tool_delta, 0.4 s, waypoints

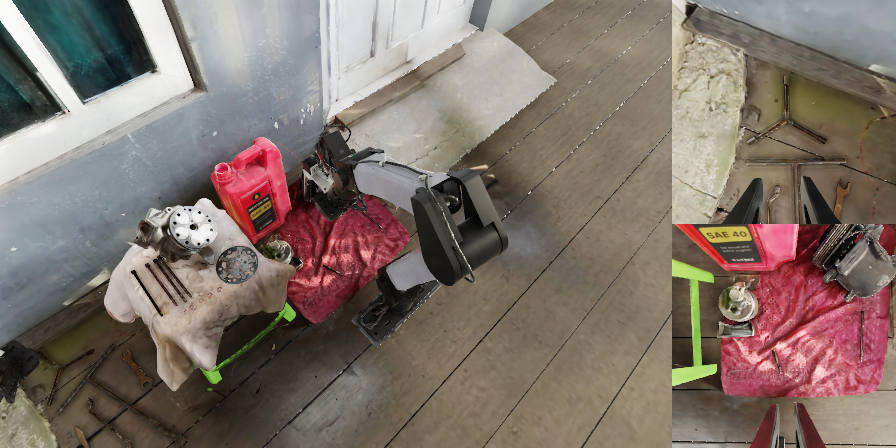R -19 736 492, -25 93 26, 74 1 67, 13. L -695 833 144, -43 88 22, 47 1 88, 29. Camera 1014, -1 85 52, 100 1 0

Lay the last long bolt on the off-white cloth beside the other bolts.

R457608608501508497499 L500500500500500500501
